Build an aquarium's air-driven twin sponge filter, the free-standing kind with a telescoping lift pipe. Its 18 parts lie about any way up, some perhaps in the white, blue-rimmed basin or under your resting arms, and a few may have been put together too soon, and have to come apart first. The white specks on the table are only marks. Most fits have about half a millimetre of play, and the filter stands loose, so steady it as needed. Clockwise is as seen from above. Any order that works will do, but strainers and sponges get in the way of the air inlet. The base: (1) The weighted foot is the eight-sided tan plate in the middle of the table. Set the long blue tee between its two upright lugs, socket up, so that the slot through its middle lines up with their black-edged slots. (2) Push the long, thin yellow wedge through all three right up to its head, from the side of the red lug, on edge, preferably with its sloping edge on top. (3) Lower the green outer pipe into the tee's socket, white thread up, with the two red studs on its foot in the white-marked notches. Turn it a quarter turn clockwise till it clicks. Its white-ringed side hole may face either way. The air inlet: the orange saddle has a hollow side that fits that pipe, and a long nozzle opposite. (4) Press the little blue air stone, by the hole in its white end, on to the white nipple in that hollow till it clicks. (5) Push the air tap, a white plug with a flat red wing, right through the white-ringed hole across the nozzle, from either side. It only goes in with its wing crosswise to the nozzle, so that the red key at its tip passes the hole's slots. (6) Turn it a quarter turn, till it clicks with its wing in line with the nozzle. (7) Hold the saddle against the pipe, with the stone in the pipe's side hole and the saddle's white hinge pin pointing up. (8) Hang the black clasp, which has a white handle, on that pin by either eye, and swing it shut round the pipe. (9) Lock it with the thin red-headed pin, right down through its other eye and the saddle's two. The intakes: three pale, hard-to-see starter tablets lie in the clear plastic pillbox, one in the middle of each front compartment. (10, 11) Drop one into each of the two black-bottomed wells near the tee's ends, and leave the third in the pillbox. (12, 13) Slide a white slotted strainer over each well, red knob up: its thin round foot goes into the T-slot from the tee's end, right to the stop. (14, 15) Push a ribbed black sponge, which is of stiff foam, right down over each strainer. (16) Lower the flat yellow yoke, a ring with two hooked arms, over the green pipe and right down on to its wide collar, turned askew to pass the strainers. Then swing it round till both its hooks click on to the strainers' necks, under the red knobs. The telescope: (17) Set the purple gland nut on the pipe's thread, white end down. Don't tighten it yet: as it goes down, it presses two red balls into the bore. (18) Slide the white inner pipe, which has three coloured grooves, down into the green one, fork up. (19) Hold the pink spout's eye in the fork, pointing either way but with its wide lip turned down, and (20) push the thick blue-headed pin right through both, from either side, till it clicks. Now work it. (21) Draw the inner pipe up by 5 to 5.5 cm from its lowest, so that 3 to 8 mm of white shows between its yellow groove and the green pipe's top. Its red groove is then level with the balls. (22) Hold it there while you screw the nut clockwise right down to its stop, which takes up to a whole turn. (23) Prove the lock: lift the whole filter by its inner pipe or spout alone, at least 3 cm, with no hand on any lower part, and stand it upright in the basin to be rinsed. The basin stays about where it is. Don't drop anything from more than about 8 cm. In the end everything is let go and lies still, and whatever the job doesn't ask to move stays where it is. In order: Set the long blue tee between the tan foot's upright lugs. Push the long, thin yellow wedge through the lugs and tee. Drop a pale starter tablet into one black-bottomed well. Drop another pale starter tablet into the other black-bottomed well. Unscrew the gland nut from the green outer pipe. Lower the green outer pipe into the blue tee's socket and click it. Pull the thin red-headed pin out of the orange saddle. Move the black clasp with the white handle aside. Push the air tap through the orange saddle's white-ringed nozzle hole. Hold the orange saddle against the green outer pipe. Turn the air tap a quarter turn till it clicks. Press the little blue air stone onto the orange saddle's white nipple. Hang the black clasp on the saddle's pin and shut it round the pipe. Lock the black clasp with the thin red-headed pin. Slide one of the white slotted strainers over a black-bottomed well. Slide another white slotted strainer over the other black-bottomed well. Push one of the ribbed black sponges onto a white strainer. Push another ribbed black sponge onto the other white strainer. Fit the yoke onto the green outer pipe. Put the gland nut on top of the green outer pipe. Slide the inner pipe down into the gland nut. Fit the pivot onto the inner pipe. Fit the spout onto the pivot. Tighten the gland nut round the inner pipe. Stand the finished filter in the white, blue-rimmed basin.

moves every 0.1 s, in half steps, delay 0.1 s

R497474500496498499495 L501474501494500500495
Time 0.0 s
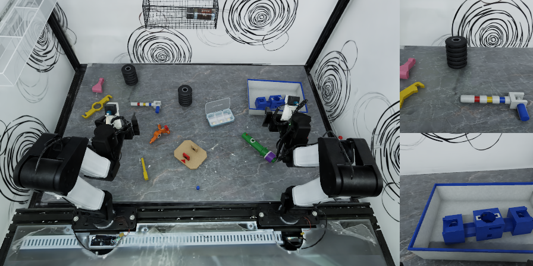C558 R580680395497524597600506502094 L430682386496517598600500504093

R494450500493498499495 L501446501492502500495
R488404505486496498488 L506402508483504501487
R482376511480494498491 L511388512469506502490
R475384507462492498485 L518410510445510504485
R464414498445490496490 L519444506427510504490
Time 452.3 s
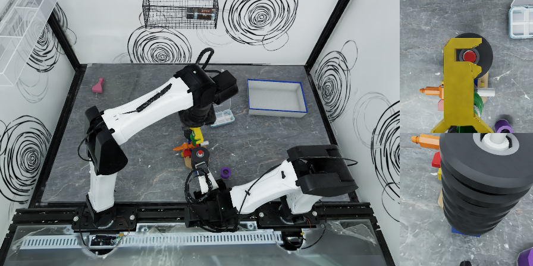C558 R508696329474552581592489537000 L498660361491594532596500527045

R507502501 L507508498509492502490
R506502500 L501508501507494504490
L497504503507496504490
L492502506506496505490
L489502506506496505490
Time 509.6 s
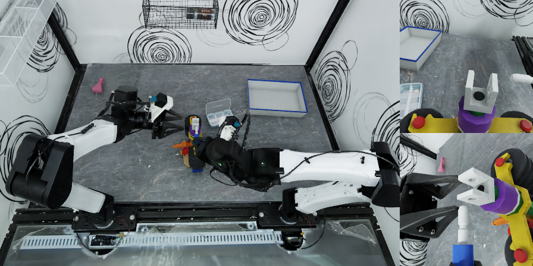C558 R501658344445543571565576503015 L488664364596524513516492402043

L420488511485482508500
L444480506490488505500
L447484514493488505500
L446492521495486506500
L434494538496482507500
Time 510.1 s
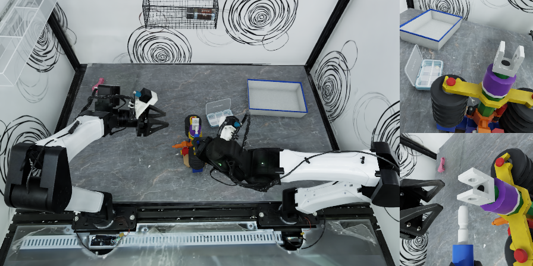C558 R501658344445543571565576503015 L474664370592531525530488405046

L445496534496484507500
R499502499 L447506535493484507507
R497506500 L443512537492482509507
R497510500499500499490 L432514546491478510500
R499512499 L444510538492482509500
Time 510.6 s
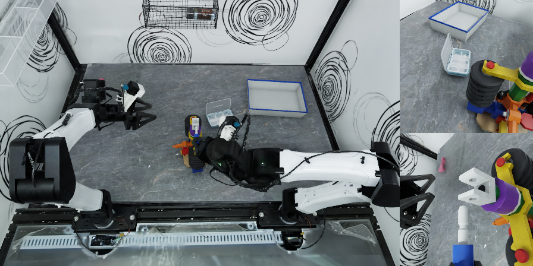C558 R500657344445543572564577503015 L461666379586536537543489410052

R499516499 L444510536492480509500
R499520499 L440512537492480509500
R499522499 L429514546491476510500
R499524499 L441512539492480509500
R499528499496500496490 L443514537492480509507
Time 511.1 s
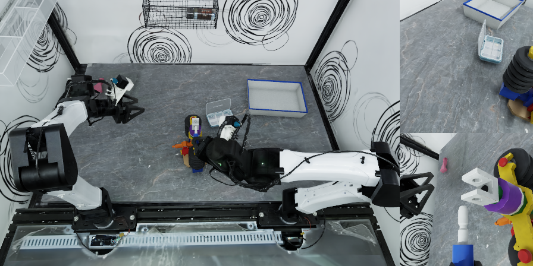C558 R500657344444542572563577504015 L448670388577543548557490418052

R500532500496500496490 L440516537491478510507
R500534500494500495490 L428518548491474510500
R500536500494500495490 L438512539490478508500
R500532500494502495490 L438514539490476508500
R501530501497502495490 L436514542490474508500
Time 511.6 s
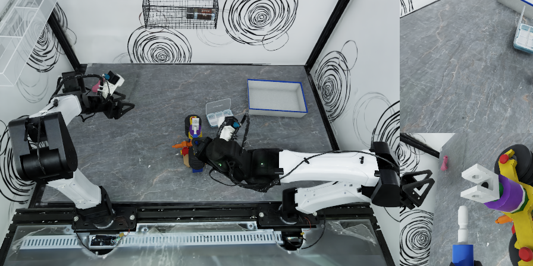C558 R500658343443543571563578504015 L437674396566551555567491427059

R503528503497502495490 L426518549492472509500
R503528503497502495490 L439514542493476507500
R503528503497502495490 L437514543493474507500
R503524503 L435516546492472509500
R503514503 L422520554492470509500
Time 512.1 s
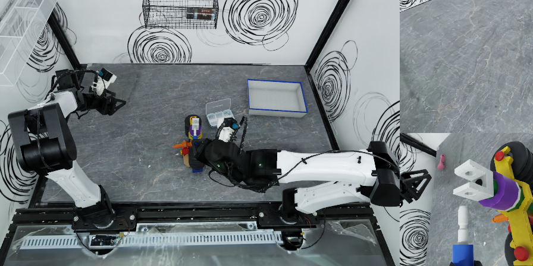C558 R500661343445545570565576503015 L425680403554557561578493438059

L434514543492474506500
L436518542492474506500
L436520545492472506500
L427524555492468509500
L437520543493472507500
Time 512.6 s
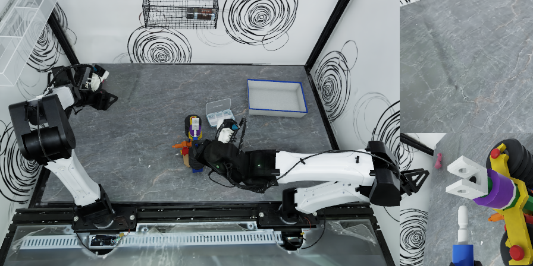C558 R500661343445545570565576502015 L413686412540564565587495451059

L437520543493472507500
L435522546493470507500
L425528556493468507500
L440522543493474505500
L440524543493474505500
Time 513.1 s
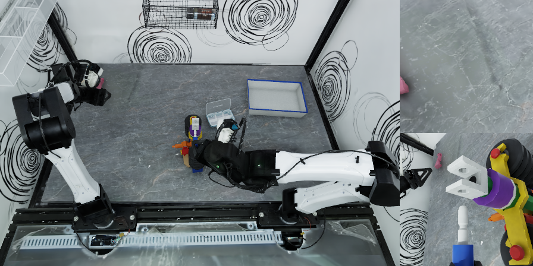C558 R500661343445545570565576502015 L402693420526569567594498465059

L440522546492472503500
L450516538495476503500
L451522534493476502500
L456520528493478502500
L454518534496480502500
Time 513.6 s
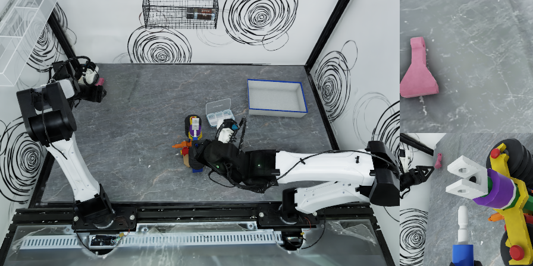C558 R500661343445545570565576502015 L394698427516573567597501476059

L464512522496484502500
L470510516497486500500
L473508516497486500500
L473506518497486500500
L474508517497488500500
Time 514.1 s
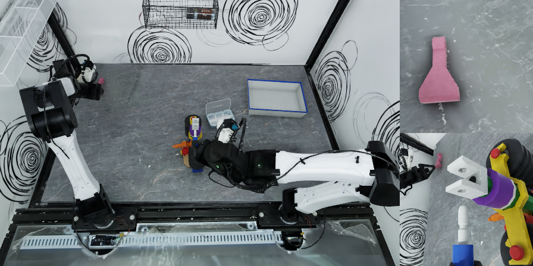C558 R500661343445545570565576502015 L389701431510574566598503483059

L477508514497488500500
L478508513496488499500
L478508513497488497500
L479508511497490497500
L485506505497492497500
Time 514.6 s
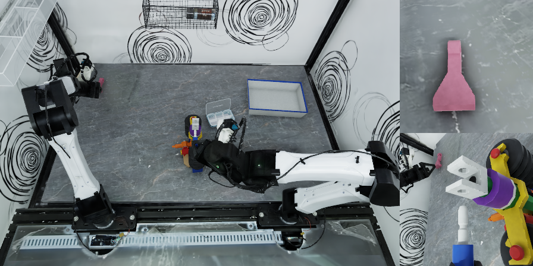C558 R500661343445545570565576502015 L386702434506575566599504487059

L489504501497494497500
L490502499497494497500
L492500500497494497500
L492500500498494496500
L492500500498494496500
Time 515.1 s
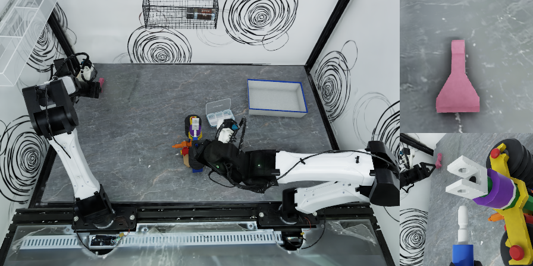C558 R500661343445545570565576502015 L386703434505575566599504488059

L493502499
L496504499
L499504499
hold
hold
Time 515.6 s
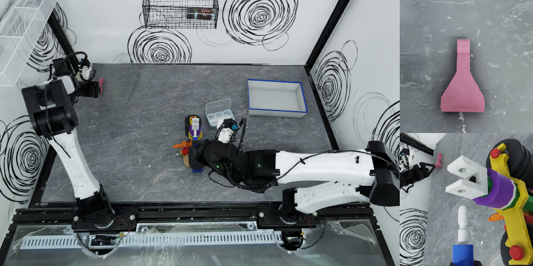C558 R500661343445545570565576502015 L385703434504575566600503490059

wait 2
L503508508
L507516517500502500500
L507526525
L509528526
L507526525
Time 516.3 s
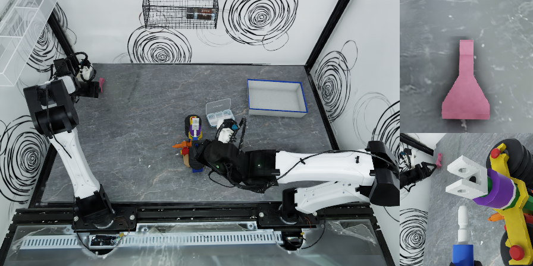C558 R500661343445545570565576502015 L384707436504576565600502491059

L510516522
L510510522
L511506521
L510506519
L510508519
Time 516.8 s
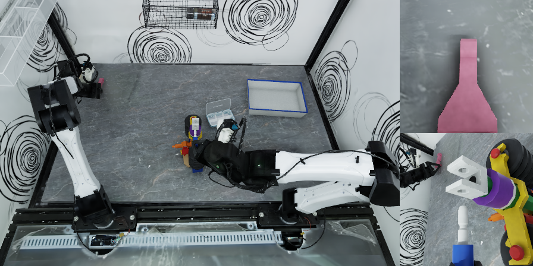C558 R500661343445545570565576502015 L384710439505577564600501491059

L508510521
L510506519
L509502516
L509496514
L508494512
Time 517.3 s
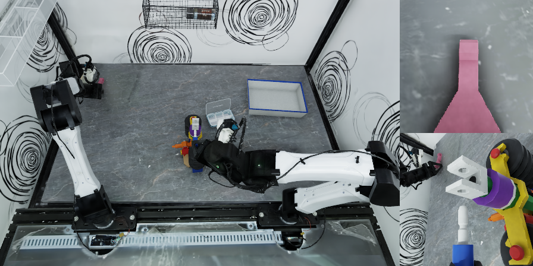C558 R500661343445545570565576502015 L384713440505577564600501491059

L509494511
L509496511
L509496508
L506498505
hold
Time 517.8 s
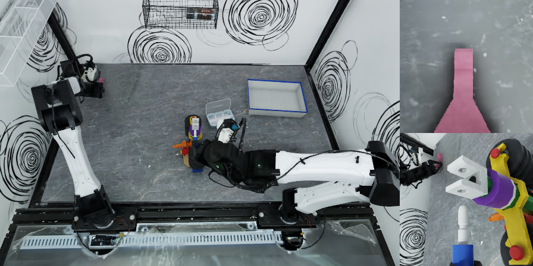C558 R500661343445545570565576502015 L385712441505576565599502490059

hold
hold
L497502497
L500502497
L500502497
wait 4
L500502497497500500471
L500502497497500500471
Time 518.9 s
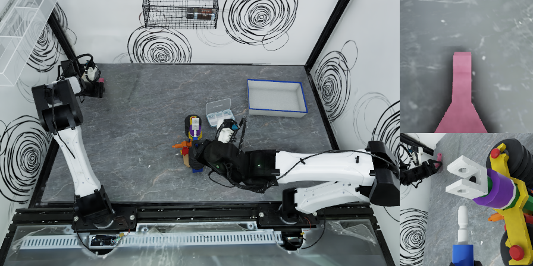C558 R500661343445545570565576502015 L385712442505575566599503490046

L500502497497500500484
L500502497497500500489
L500502497497500500489
L500502497497500500489
hold
hold
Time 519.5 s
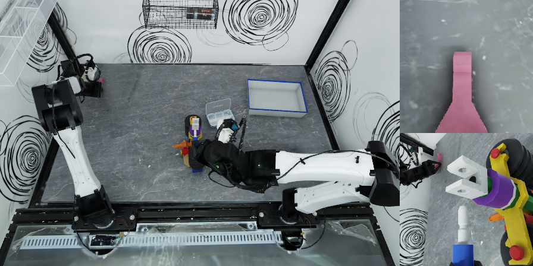C558 R500661343445545570565576502015 L385711442504576565599503490041

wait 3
L503494494
L507484490
L512468481500504497490
L517452472498510496490
L537440455501520496490
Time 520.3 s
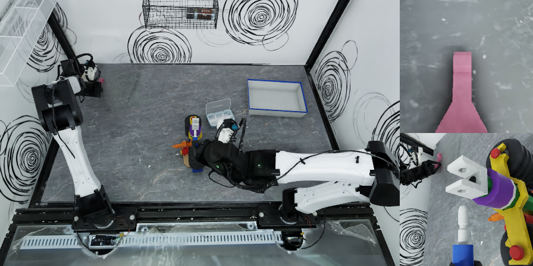C558 R500661343445545570565576502015 L386711441505577564599502490041

L558430444504530496490
L565422448510534495490
L567422452514536496490
L570426452518536498490
L569436449517536496490
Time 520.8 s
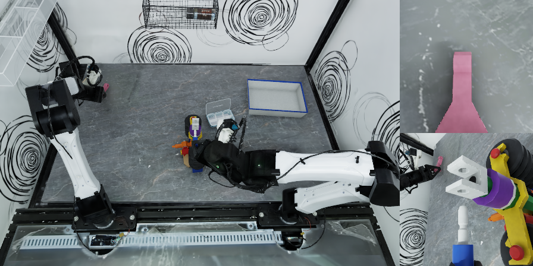C558 R500661343445545570565576502015 L395707428516579559597498476041

L574442451518538498490
L577442453518540498490
L575444452518538498490
L577446451520540496490
L578450446520540496490
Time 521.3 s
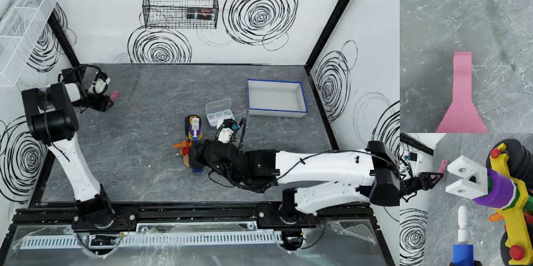C558 R500661343445545570565576502015 L407705416529578555591496458041

L575456446517538496490
L578460446517540496490
L579460445518540495490
L576462442517538493490
L579462439515540495490
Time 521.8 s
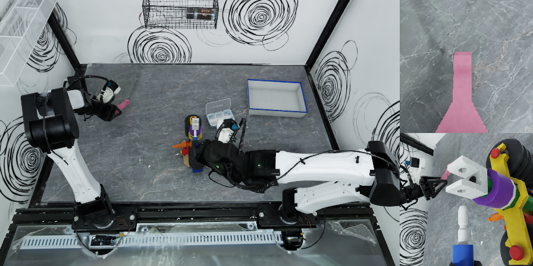C558 R500661343445545570565576502015 L419704404540577549580496440041

L579462439515540495490
L575464444515538495490
L576466439515538492490
L573466439515536492490
L572466441514536491490
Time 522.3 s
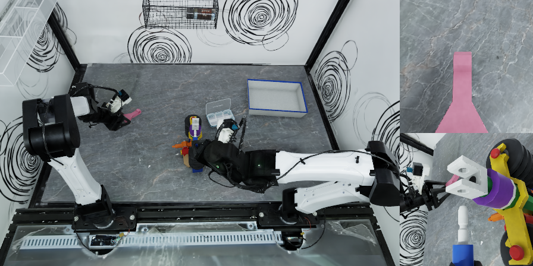C558 R500661343445545570565576502015 L431704392550576542566497425041

L556466459512528492490
L549468466512524492490
L545472465511520491490
L545472462511520491490
L542470468511518491490
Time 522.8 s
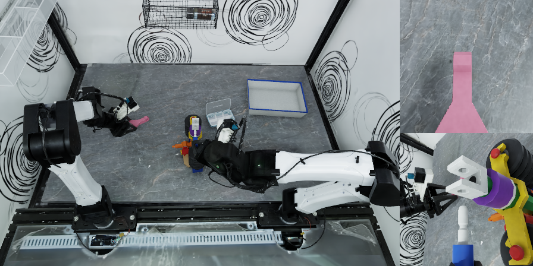C558 R500661343445545570565576502015 L439703385555576536556498417041

L537470474511516491490
L534472477509514490490
L531474477508514491490
L531474477508514491490
L531472477509514490490
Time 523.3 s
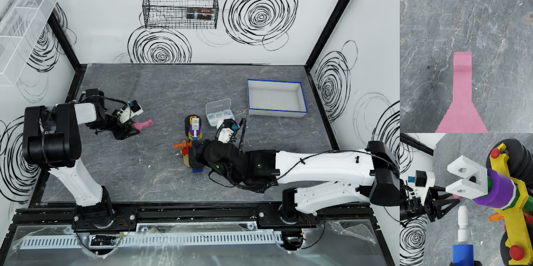C558 R500661343445545570565576502015 L442702383557575533551499414041

L530472479509512490490
L524474482509510490490
L522474487508508491490
L518474489508506491490
L516474491508506491490
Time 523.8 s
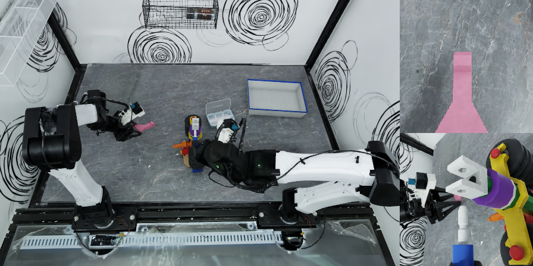C558 R500661343445545570565576502015 L444702381558575532549499413041

L516474491508506491490
L516474491508506491490
L515478492507504493490
L512486495504504493490
L507494498
L503500500
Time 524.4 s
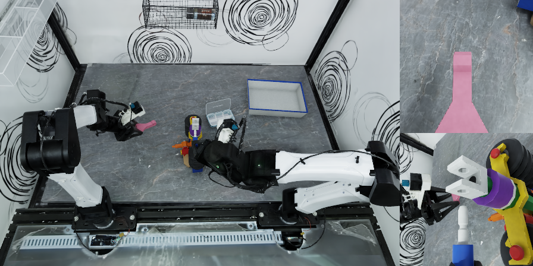C558 R500661343445545570565576502015 L446699380562571533547500411041

hold
hold
L497504500
L497504500
L497504500
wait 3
L509486484494504500490
L521468468489510498490
L536434457489520498490
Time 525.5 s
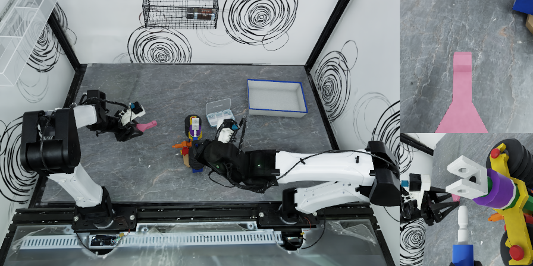C558 R500661343445545570565576502015 L447699378563572529545496411041

L547398459497528497490
L553376462503532497490
L556376456501532496490
L558384450498534496490
L560388449497534497490
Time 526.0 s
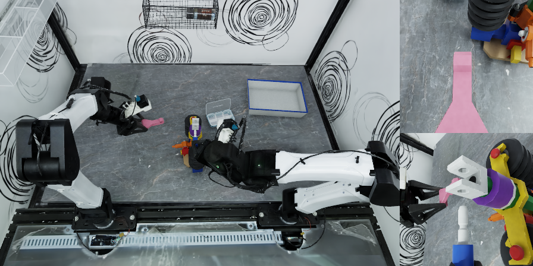C558 R500661343445545570565576502015 L457679373568571517527498404041

L561390450499534499490
L564390453501532499490
L561400458504528498490
L559410467507524498490
L554426473505514497490
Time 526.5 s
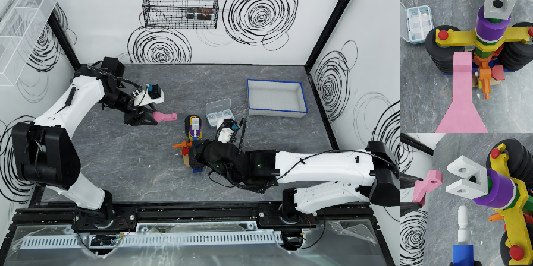C558 R500661343445545570565576502015 L470660367571571504505501400041

L551436476504506498490
L547454478
L540462482
L526470491503494500490
L520478502506492500490
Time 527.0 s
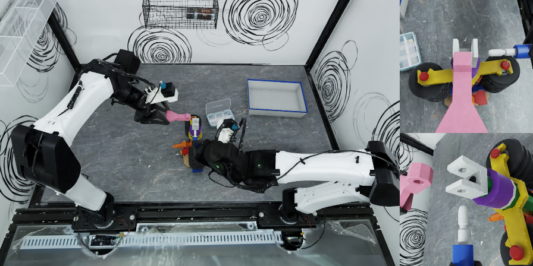C558 R500661343445545570565576502015 L481654362572570499499499400041

L516482506507492501490
L516486506508494500490
L509488505507494501490
L509492505507494501490
L509496502506494503490
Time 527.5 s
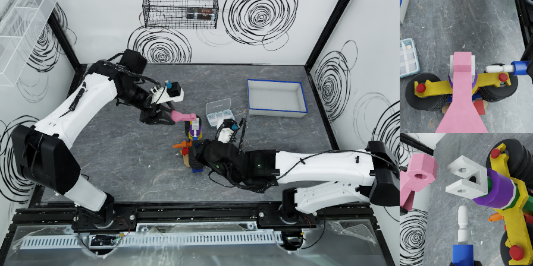C558 R500661343445545570565576502015 L484653362572569499500499400041

L511500499506496503490
L510500501506496503490
L504496504509494502490
L500494506509494502490
L497492506509494502490
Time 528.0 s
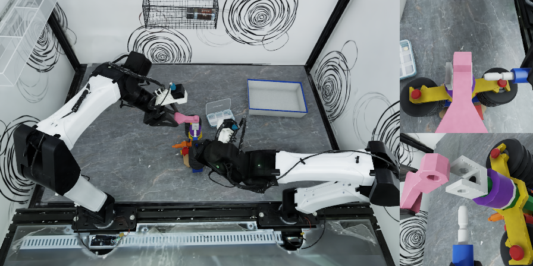C558 R500661343445545570565576502015 L486655361572569499500498400041

L497490506507496501490
L496492504507496501490
L496492504507496501490
L496492504507496501490
L497494503
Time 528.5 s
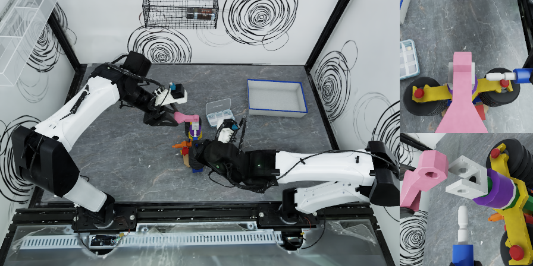C558 R500661343445545570565576502015 L486654361572569501501501400041

hold
hold
hold
hold
hold
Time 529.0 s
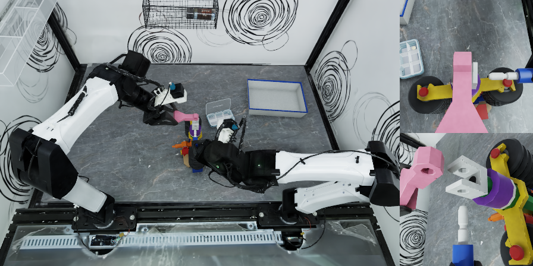C558 R500661343445545570565576502015 L486654362572570503502502400041

hold
R500500503 L500502500497502503490
R500500508500504500490 L500504500497502506490
R501500511 L499508499498502509490
R499500513 L499510501498502511490
R498498514499504501490 L499512504498502509490
R495498512 L500512506497502506490
R493496507 L500514506
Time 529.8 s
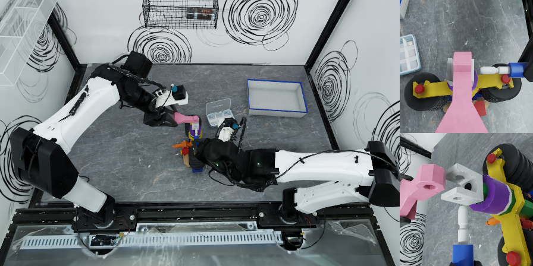C558 R501662345447546571565576501015 L486655361569572502502502400041

R493494505 L500516506
R492492503 L499518504
R492492503 L500522503
R493492502 L500524506
R493490502 L500524506
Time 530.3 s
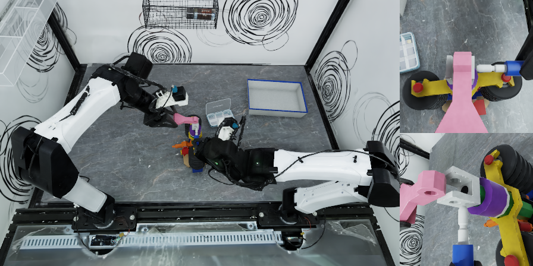C558 R500663346447546571566575500015 L486656361569572502502501400041

R494490500 L499526504
R496492502 L499530501
L496532502497500506490
L493536502496500507490
L497522503
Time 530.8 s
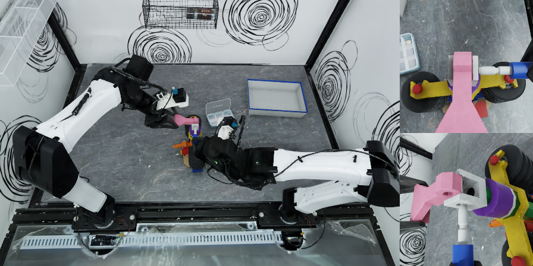C558 R500661346446545571564576500015 L486659361569573502502501400041

L499512504
L500510503
L500510503
L500510503
L500512503
L500510503
L499510501
L499506501
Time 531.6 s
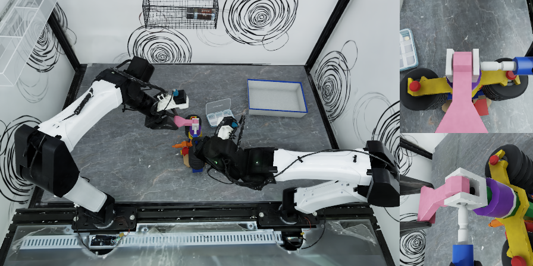C558 R500661346446545571564576500015 L486660361568573502501501400041

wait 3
L499502501
R501498501501500501490 L496502502
L497502500
R502498504
R500500506
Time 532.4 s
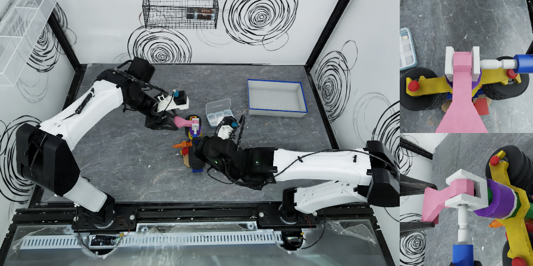C558 R500661346446545571564577501015 L486661361568573501500501400041

R502500507
R500502506
R500502506
R500500508
R500500508
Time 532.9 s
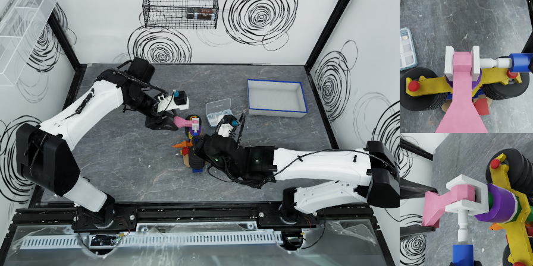C558 R500661347446545571564577501015 L486661362568573501500501400041

R500500508
R499500507
R499500507
R500500506
hold
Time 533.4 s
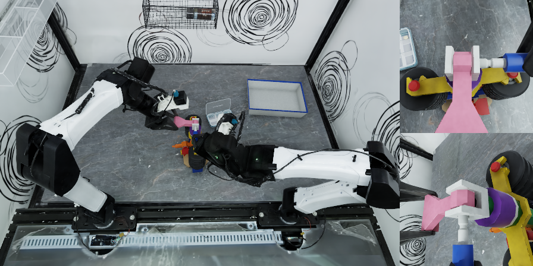C558 R500661349446545571564577501015 L486661362568573501501501400041

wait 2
R500500506
R501500511
R501500514 L503500497
R502500515 L505500494
R502500515 L504500496
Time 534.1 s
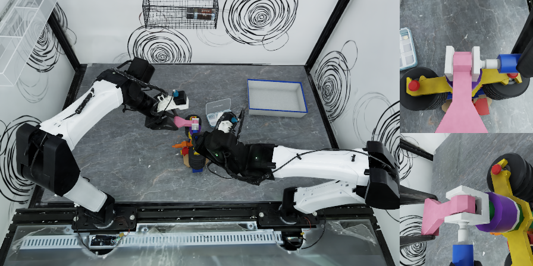C558 R499661350445545571564577501015 L486661362568573501501501400041

R502500515 L503500494500502500490
R501500517 L501500496
R502500515503502500490 L503500494
R502498515 L501500493
R502498515 L501500493
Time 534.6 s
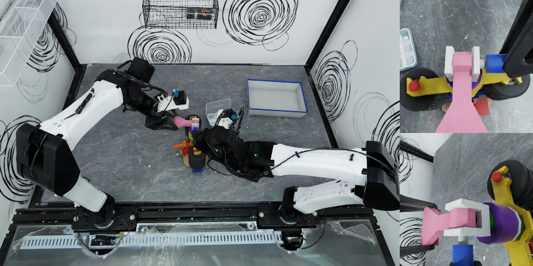C558 R500661353445545571564577501015 L486661362568573501501501400041

R504498514503504500490 L501500490497502500490
R505498512504504501490 L502500489
R506496511504506501490 L502500486496504502490
R508496512504506501490 L503500484494504500490
R508496512504506501490 L503500484496504499490
